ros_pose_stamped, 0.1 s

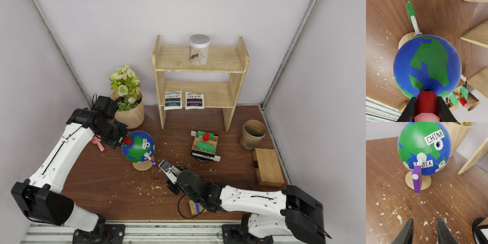R 205 19 157, 65 60 -46, 74 -65 20, 29. L 311 201 235, 28 -26 -92, 82 -43 37, 28. Camera -125 -42 883, 64 0 -77, 0 -100 0
right_pose: {position: {x: 0.2046, y: 0.0188, z: 0.1572}, orientation: {x: -0.755, y: -0.398, z: -0.504, w: 0.134}}
right_gripper: {position: 0.0290}
left_pose: {position: {x: 0.3115, y: 0.2006, z: 0.2348}, orientation: {x: 0.845, y: 0.497, z: 0.055, w: 0.189}}
left_gripper: {position: 0.0280}

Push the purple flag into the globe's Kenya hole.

right_pose: {position: {x: 0.2148, y: 0.0469, z: 0.1892}, orientation: {x: -0.704, y: -0.354, z: -0.594, w: 0.159}}
right_gripper: {position: 0.0297}
left_pose: {position: {x: 0.3115, y: 0.2006, z: 0.2349}, orientation: {x: 0.845, y: 0.497, z: 0.056, w: 0.189}}
left_gripper: {position: 0.0137}
